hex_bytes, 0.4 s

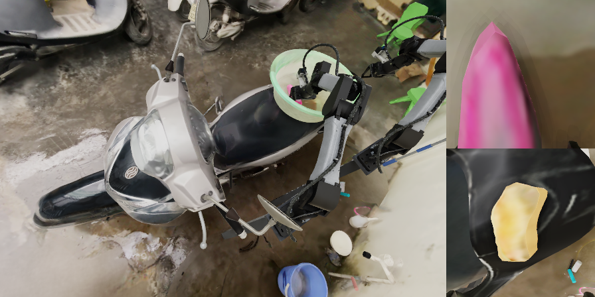R 943 633 841, -5 94 33, 98 -2 22, 86. L 559 737 714, 11 89 44, 97 -18 14, 68. Camera 1621, 21 87 44, 97 -23 0

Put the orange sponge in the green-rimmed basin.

82A8059FA82475F9491318878105F08097EC802426
